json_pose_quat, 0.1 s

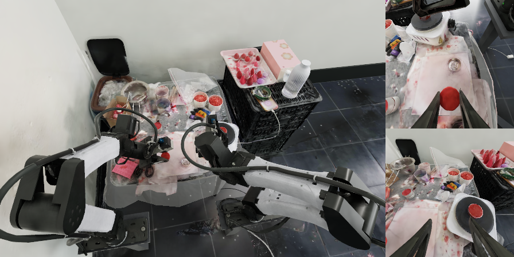R 261 -117 118, 87 -1 -49, -1 -100 0, 63. L 228 48 65, 4 -72 -69, -100 3 -9, 30. Camera -123 -2 775, 54 -8 -84, -15 -99 0
{"right": {"position": [0.261, -0.117, 0.118], "rotation": [0.002, 0.864, -0.003, 0.503], "gripper": 0.063}, "left": {"position": [0.228, 0.048, 0.065], "rotation": [0.251, 0.626, -0.674, 0.302], "gripper": 0.030}}

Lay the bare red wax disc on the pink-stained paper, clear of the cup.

{"right": {"position": [0.292, -0.165, 0.140], "rotation": [0.039, 0.856, -0.093, 0.507], "gripper": 0.062}, "left": {"position": [0.216, 0.052, 0.040], "rotation": [0.260, 0.685, -0.622, 0.277], "gripper": 0.025}}
